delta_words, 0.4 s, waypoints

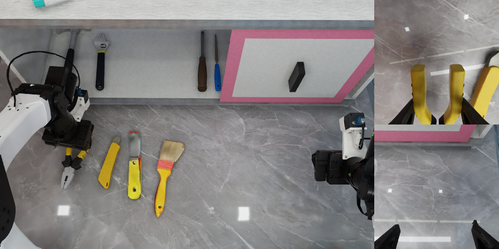R 337 758 262, 0 82 57, 100 0 0, 92. L -286 824 326, 0 100 1, 98 1 -18, 57. Camera 879, -1 91 42, 100 1 0

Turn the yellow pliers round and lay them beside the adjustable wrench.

R right 0 open 1 L left 1 up 2 away 1 cw 13 close 18
